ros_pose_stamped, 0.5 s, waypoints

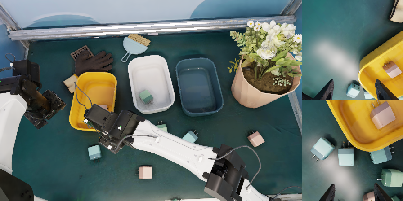R 255 149 109, 17 27 -95, 82 -57 -2, 57. L 332 355 142, 8 7 -99, 70 -71 1, 63. Camera 73 20 847, 38 0 -92, -5 -100 -2
right_pose: {position: {x: 0.2550, y: 0.1489, z: 0.1092}, orientation: {x: -0.875, y: -0.457, z: -0.139, w: 0.082}}
right_gripper: {position: 0.0575}
left_pose: {position: {x: 0.3317, y: 0.3546, z: 0.1422}, orientation: {x: -0.924, y: -0.379, z: -0.049, w: 0.015}}
left_gripper: {position: 0.0629}

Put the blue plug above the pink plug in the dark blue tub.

right_pose: {position: {x: 0.2417, y: 0.1669, z: 0.0544}, orientation: {x: -0.867, y: -0.461, z: -0.168, w: 0.089}}
right_gripper: {position: 0.0585}
left_pose: {position: {x: 0.3231, y: 0.3883, z: 0.1379}, orientation: {x: -0.959, y: -0.275, z: -0.065, w: -0.002}}
left_gripper: {position: 0.0641}
